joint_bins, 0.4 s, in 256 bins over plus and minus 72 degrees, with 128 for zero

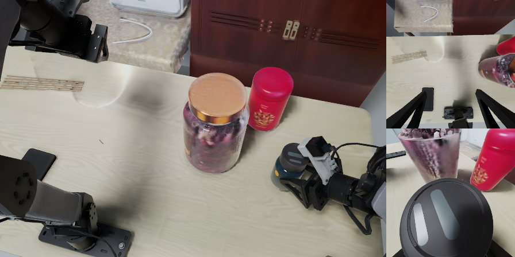R joints -18 69 27 -29 -56 -67, 237 -174 85, 42 74 -52, 86 -50 -2, 63. L joints 13 75 98 -84 7 12, 269 296 310, 48 0 -88, 0 -100 0, 92. Camera -125 -28 700, 56 14 -82, 25 -97 0

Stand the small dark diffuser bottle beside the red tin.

128 163 159 128 128 128 144 128 128 128 128 128 128 255
